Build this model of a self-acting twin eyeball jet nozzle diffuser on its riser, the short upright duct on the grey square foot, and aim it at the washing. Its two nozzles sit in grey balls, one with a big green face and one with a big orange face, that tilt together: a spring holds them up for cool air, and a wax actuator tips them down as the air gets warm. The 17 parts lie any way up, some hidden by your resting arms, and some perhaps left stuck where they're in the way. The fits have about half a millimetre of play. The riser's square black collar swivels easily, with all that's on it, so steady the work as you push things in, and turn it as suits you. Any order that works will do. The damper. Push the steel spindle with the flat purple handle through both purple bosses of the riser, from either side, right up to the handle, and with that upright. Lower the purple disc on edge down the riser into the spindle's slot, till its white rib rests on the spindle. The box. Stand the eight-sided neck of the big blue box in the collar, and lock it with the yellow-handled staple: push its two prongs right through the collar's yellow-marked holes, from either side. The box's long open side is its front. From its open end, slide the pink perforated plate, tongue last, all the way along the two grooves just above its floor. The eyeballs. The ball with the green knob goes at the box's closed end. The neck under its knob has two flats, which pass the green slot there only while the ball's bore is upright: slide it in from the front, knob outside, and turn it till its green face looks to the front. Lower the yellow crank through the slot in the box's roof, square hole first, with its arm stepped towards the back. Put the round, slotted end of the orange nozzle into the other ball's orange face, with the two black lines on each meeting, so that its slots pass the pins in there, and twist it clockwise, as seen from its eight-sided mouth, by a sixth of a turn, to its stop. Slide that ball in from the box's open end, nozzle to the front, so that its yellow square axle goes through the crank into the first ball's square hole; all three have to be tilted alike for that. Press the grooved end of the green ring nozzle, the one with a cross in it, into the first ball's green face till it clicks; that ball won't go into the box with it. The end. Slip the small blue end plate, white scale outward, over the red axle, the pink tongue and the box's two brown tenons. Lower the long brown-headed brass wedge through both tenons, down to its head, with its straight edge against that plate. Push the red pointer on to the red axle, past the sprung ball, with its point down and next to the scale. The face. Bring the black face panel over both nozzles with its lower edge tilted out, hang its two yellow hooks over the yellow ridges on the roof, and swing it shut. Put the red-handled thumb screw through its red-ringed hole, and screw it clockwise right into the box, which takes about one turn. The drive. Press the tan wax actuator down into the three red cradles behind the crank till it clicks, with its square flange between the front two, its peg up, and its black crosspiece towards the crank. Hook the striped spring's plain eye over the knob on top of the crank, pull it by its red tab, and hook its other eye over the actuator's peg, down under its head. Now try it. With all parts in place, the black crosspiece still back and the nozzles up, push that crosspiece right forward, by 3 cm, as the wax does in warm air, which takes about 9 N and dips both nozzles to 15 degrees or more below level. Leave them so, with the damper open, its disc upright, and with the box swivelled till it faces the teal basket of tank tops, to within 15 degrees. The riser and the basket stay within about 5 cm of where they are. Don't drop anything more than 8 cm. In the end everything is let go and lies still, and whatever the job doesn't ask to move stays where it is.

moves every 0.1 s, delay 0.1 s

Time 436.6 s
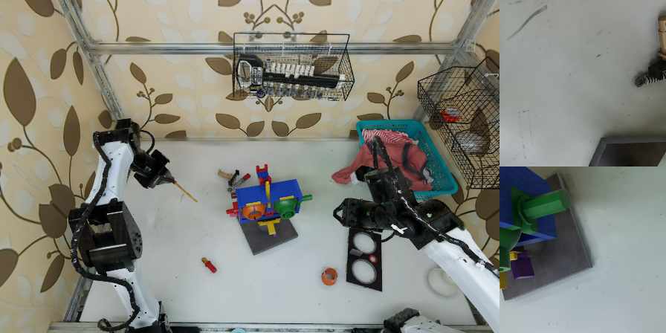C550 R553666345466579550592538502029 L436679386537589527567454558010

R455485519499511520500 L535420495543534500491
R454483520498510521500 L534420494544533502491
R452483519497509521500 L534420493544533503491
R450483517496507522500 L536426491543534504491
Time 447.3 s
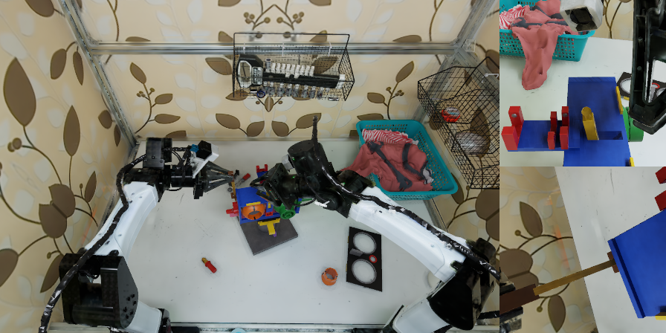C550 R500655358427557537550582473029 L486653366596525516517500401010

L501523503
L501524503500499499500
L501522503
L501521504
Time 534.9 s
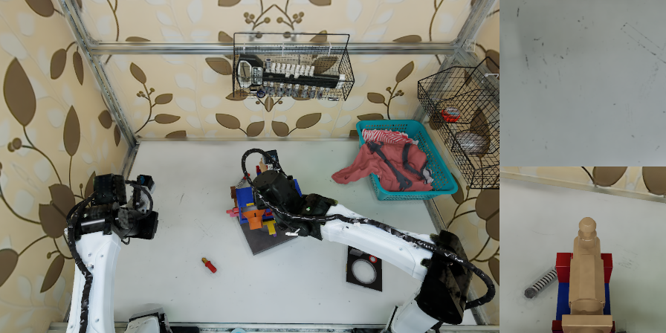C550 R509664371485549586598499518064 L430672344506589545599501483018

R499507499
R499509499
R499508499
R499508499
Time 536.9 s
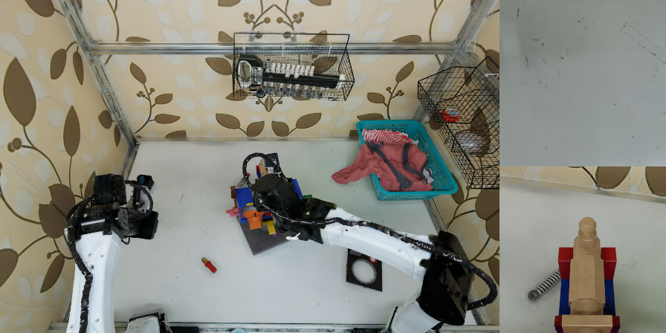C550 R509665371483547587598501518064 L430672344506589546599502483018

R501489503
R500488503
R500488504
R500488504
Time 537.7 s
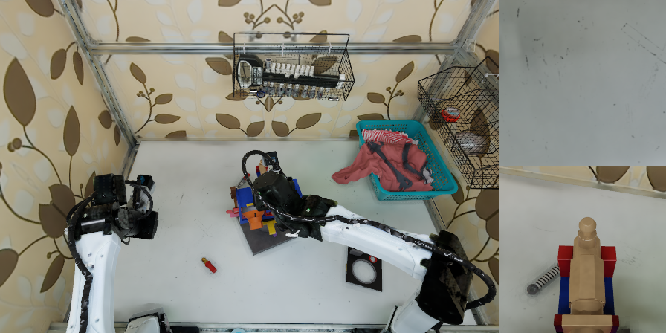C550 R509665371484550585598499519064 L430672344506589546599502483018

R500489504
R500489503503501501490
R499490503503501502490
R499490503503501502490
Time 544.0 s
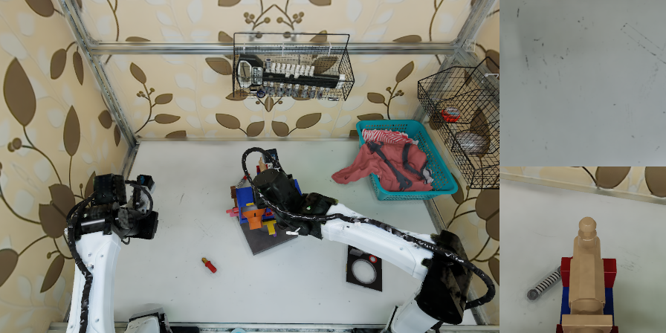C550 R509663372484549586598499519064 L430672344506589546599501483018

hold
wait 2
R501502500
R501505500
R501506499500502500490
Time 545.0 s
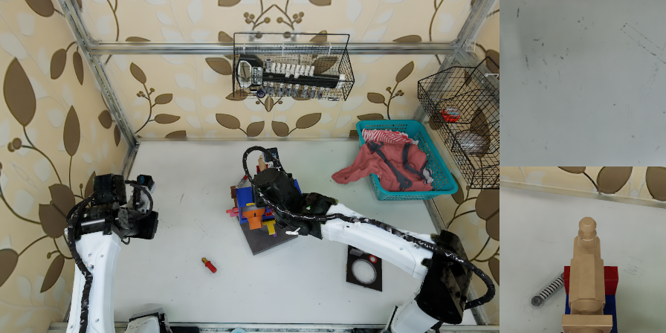C550 R508662372483547586598502518064 L430672344506589546599501483018

R503517495
R503514496
R503511496
R503511495
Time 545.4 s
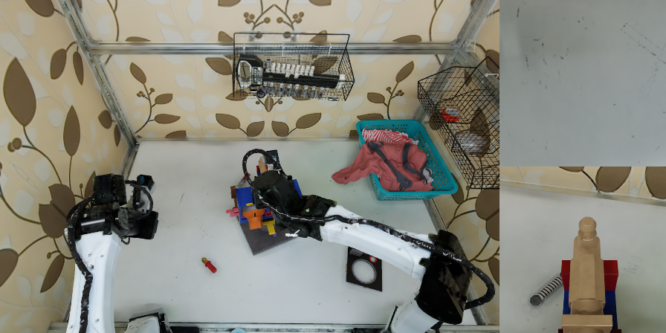C550 R508664372483547587598502518064 L430672344506589546599501483018

R503512495499500497490
R503512495499500497490
R503511495498500497490
R503511495497499497490
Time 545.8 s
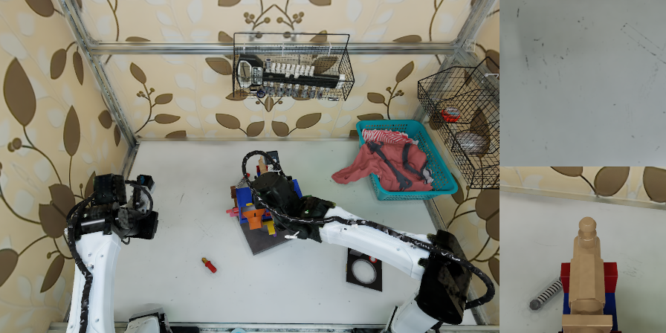C550 R508664372484545588599502517064 L430672344506589546599501483018

R503511495496499496490
R503511495496499496490
R503511495496499496490
R503511495496499496490
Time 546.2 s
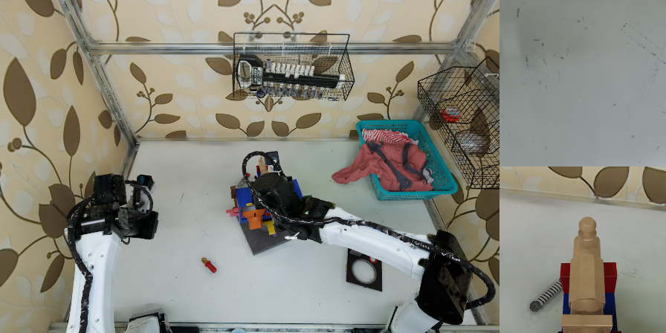C550 R508664372484545588599502516064 L430672344506589546599501483018

R502510496496499497490
R501509497497499497490
R501509498497499498490
R501504499497499498490
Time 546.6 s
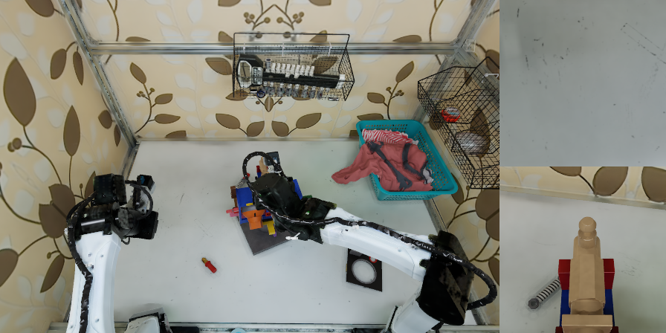C550 R509664372484545588599502517064 L430672344506589546599501483018

R501500500498500498490
R501497501498500498490
R500494503
R499491504
R499489506
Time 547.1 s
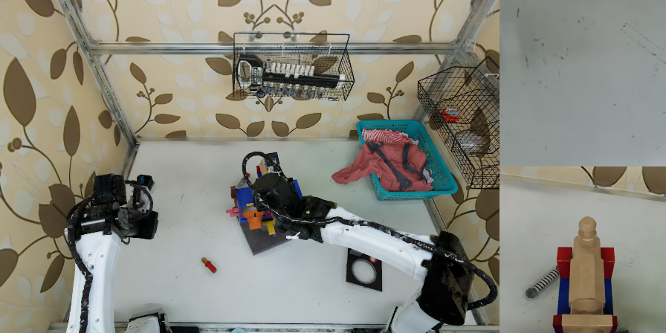C550 R509665371485548586598500518064 L430672344506589546599501483018

R499490506
R499489506
R499490506
R499490506
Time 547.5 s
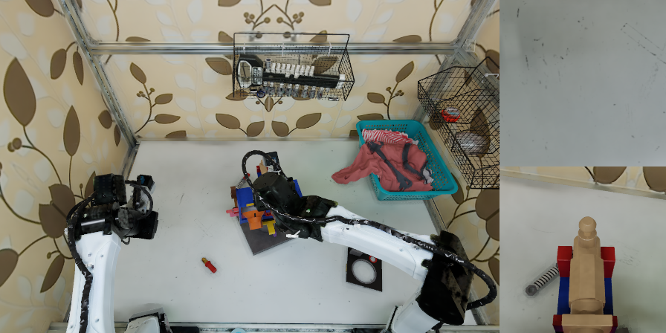C550 R509665370485549586598500518064 L430672344506589546599501483018

R499490506
R499490506
R499490506
R499490505502501502490
R499490505503501502490
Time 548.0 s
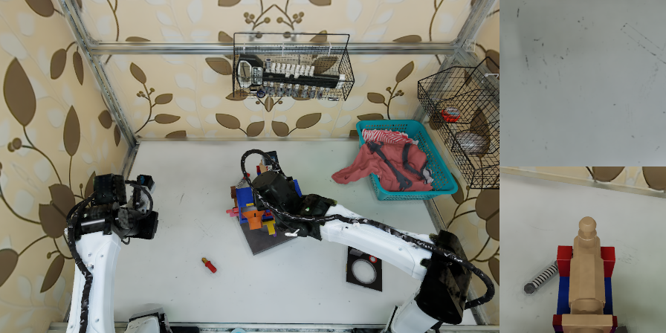C550 R509665371485551585598498518064 L430672344506589546599501483018

R498490504503500502490
R498490503503500503490
R498490503503500503490
R497491503503500503490
R497491503503500503490
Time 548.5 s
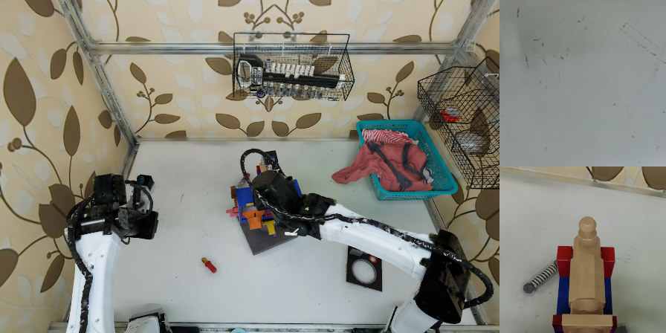C550 R509665371485551585598498518064 L430672344506589546599501483018

R498492502503500502490
R499494502
R500496501
R500497501
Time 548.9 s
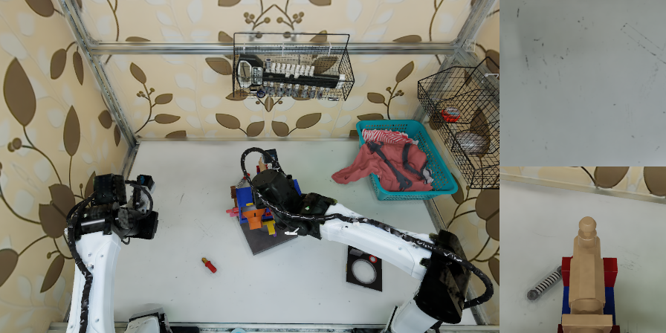C550 R508663371484549586598500518064 L430672344506589546599501483018

R501498500
hold
hold
hold
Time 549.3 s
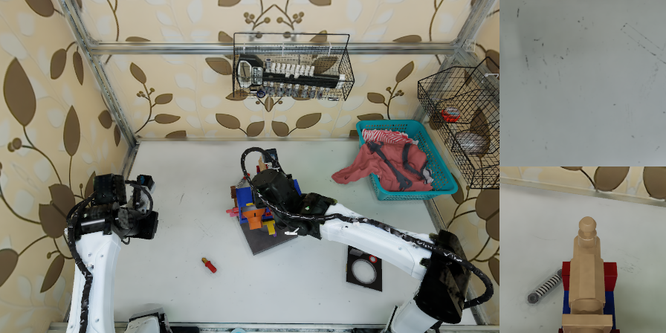C550 R508663372485548586598500518064 L430672344506589546599501483018

hold
R501502500
R501505500
R502506498
R502508496499501500490
R503512495
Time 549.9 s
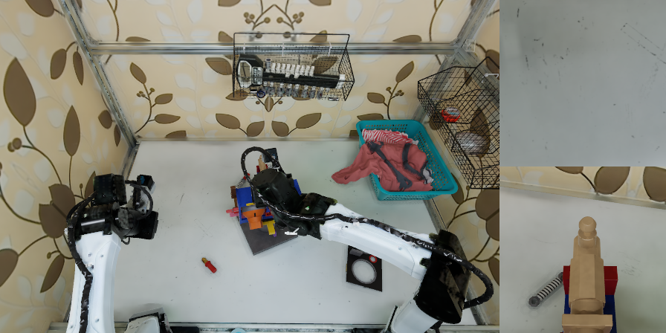C550 R508662372484547587598500518064 L430672344506589546599501483018

R504513495
R504515495
R502514495
R502512496
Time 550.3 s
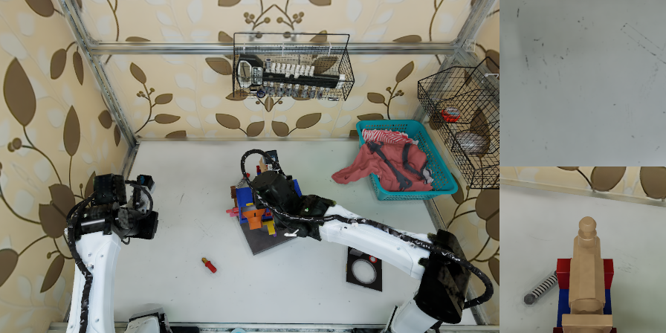C550 R509664372486547587599500517064 L430672344506589546599501483018

R502512495
R502512494
R502512494
R502512494497499499490
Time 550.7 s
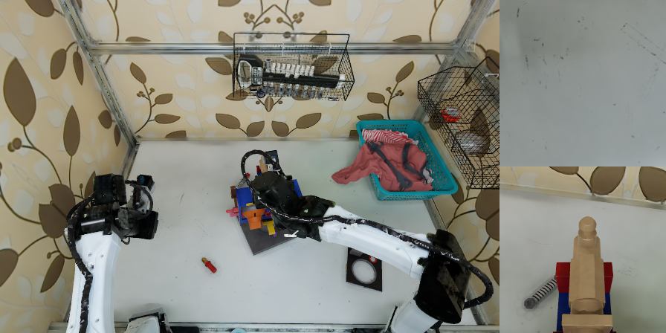C550 R509664372486546588599500516064 L430672344506589546599501483018

R502512494497499499490
R502511494497499498490
R501511495497499498490
R500511496497499497490
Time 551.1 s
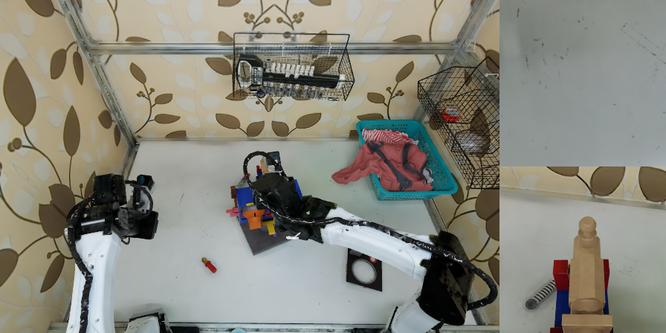C550 R509664372485545588599502516064 L430672344506589546599501483018

R500511497497499497490
R500511497497499497490
R500510497497499497490
R500510497497499497490
R500510497497499497490
R500509498497499497490
R499509498497499498490
R500504500497499498490
R499500501497499498490
R499497502497499498490
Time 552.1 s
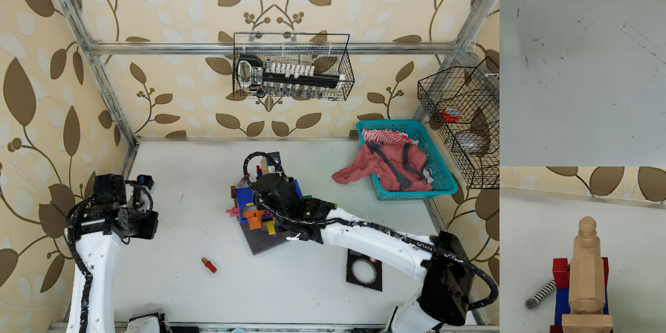C550 R509664371485546588599502516064 L430672344506589546599501483018

R499493504
R500491506
R500490506
R500490506
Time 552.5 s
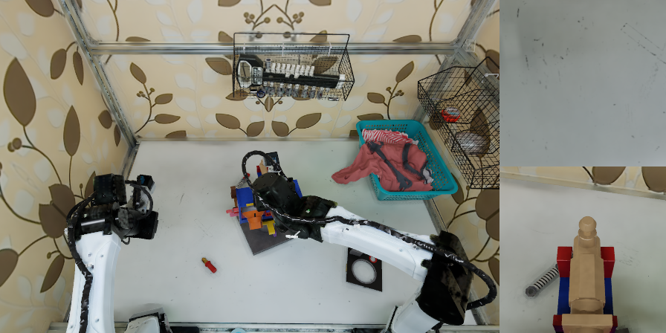C550 R509665370485549586598500517064 L430672344506589546599501483018

R500490506
R500490506
R500490506
R500490506
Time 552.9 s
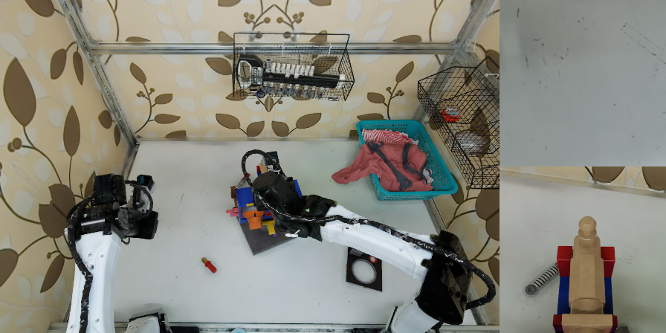C550 R509665370485550585598499518064 L430672344506589546599501483018

R500490506503501501490
R499491505503501502490
R499491504503501502490
R498491504503500502490
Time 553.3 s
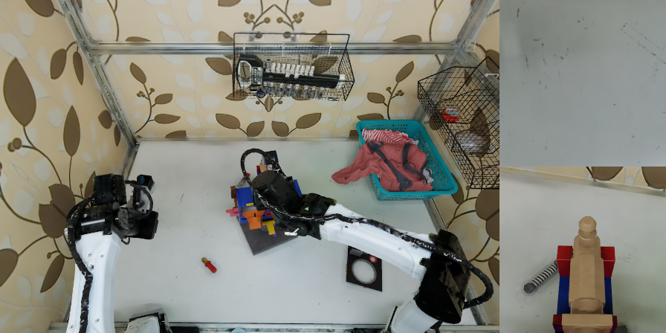C550 R509665371486551585598499517064 L430672344506589546599501483018

R498491503503500502490
R498490503503500502490
R498491502503500502490
R499491502503501503490
R499494502503501502490
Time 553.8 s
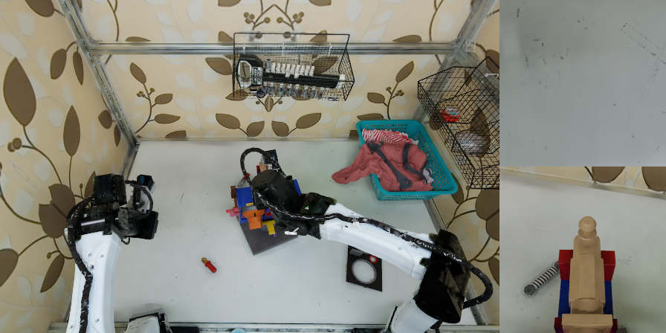C550 R509664371485550585598499518064 L430672344506589546599501483018

R500494502502501502490
R501496501
R501497501
hold
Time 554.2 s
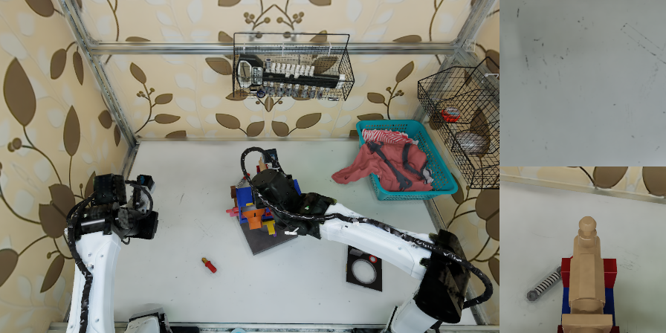C550 R508663372485549586598500517064 L430672344506589546599501483018

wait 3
R501502500
R501504500
R501505498
R502508496
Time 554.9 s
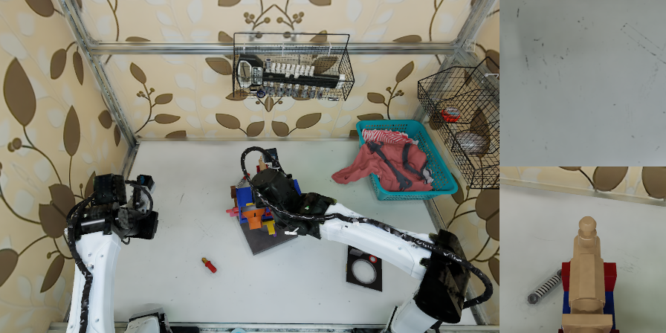C550 R508662372485548587599501517064 L430672344506589546599501483018

R503511495
R504513494
R504512495
R504512496
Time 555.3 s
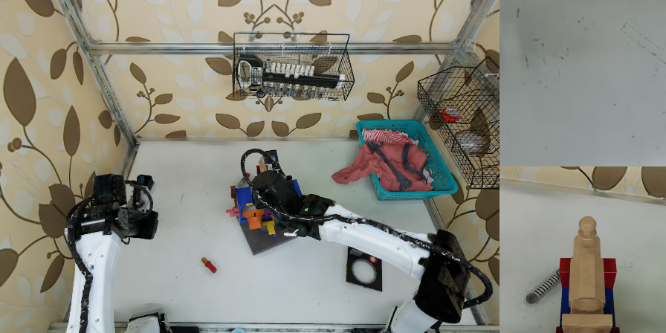C550 R509664372485548587599500517064 L430672344506589546599501483018

R504511495
R504511495
R504512495497500498490
R504512495497500498490
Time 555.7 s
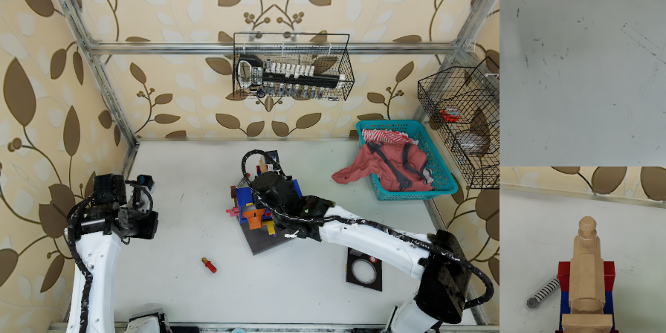C550 R509664372485546587599501516064 L430672344506589546599501483018

R504512495497500498490
R504511495497500498490
R503511495497500497490
R502511496497500497490
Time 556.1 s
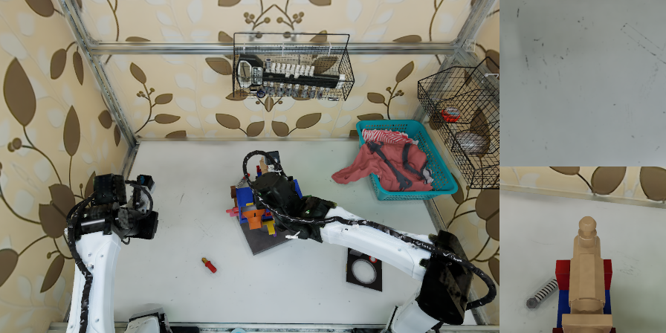C550 R509664372485546588599502516064 L430672344506589546599501483018

R501511496497500497490
R501511497497499497490
R501510497497499497490
R501510497497499497490
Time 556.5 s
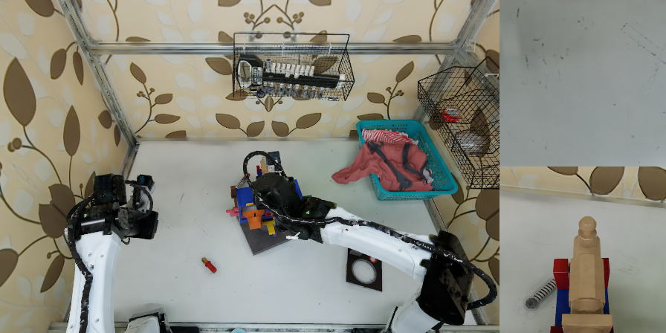C550 R509664372485546588599502515064 L430672344506589546599501483018

R500510497497499497490
R500510497497499497490
R500509498498499498490
R501512497497499497490
R501515496495499496490
R502519495494498495490
R502522494493498494490
R503525493492498492490
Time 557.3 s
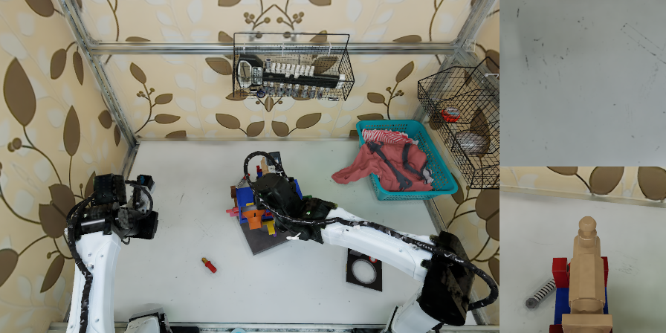C550 R510664371485546588599502515064 L430672344506589546599501483018

R504527494492498492490
R506527495493499491490
R507530494492499490490
R508533493491498489490
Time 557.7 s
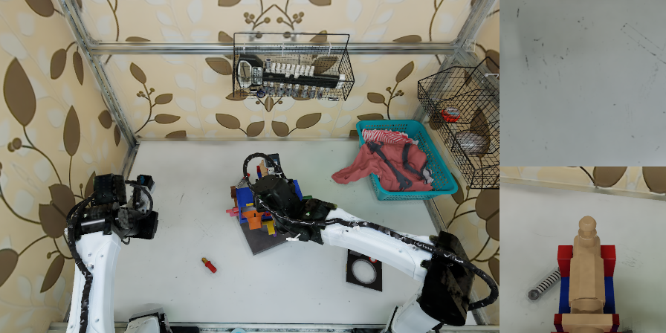C550 R509665370484547587599502517064 L430672344506589546599501483018

R508536492490498488490
R509539491489498487490
R510542490488498486490
R511546489487498485490
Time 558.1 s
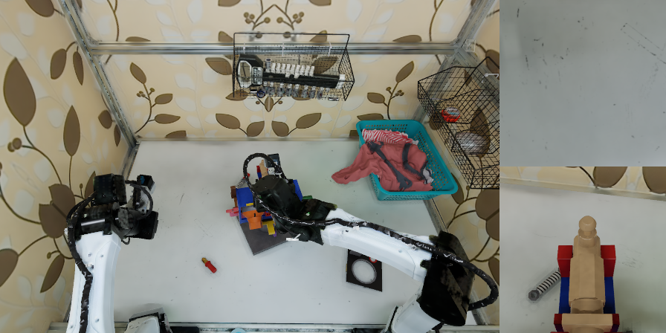C550 R509666370484547587599503516064 L430672344506589546599501483018

R511549488486497484490
R512552487485497483490
R513555486484497482490
R514557486483497481490
R514560485483497481490
R514560485483497480490
R515561485482497480490
R515560485482497480490
R515560485482497480490
R515560485483497480490
R515560485483497480490
R515560485482497480490
R515560485482497480490
R515560485483497480490
R515560485483497480490
R515560485483497480490
R515560485483497480490
R515563483481496479490
R516567481480496479490
R517571480479496478490
R517574478478495477490
R518577476477495476490
R518580475476494476490
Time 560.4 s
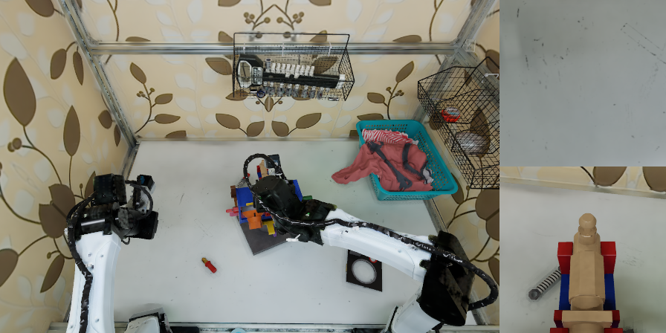C550 R509666370484547587599503516064 L430672344506589546599501483018

R519580474475494475490
R519582473475494475490
R519577474476494476490
R520579473475494475490
R519577474476494475490
R519577474476494475490
R519577474476494475490
R519577474476494475490
R519577474476494476490
R519577474476494476490
R519577474476494475490
R519577474476494475490
R519577474476494476490
R519577474476494476490
R516564478480495480490
R513551483484496484490
R510539487488497488490
R507527491492498491490
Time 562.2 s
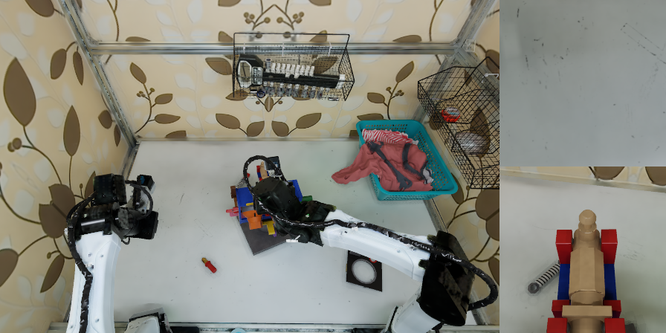C550 R509668370484549586599503517064 L430672344506589546599501483018

R504517495495499494490
R501505499499500498490
R501505499
R501506499
R501506499
R501506499
R501506499
R501506499
R501506499
R501506499
R501502499499506499490
R501499500500513501490
R503499500500519500490
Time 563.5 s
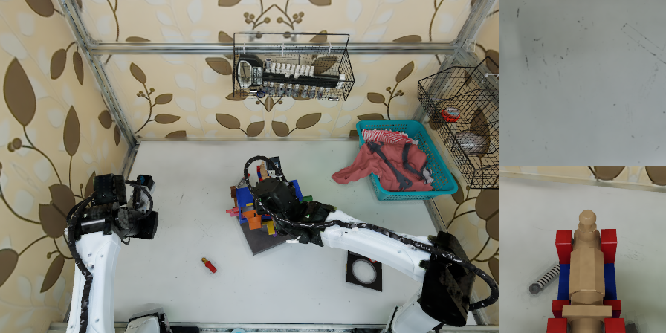C550 R509668370485548586599504515064 L430672344506589546599501483018

R503499501500522500490
R504500500500522500490
R504500500500521500490
R504500499501517501490
